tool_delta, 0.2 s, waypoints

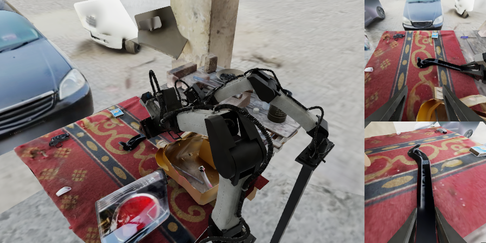R -43 738 940, -78 54 -33, -39 0 92, 33. L -122 567 727, -56 59 58, 72 1 69, 65. Camera 758, 0 60 80, 100 0 0

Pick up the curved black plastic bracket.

R546512470480508505493 L512502496498503500499
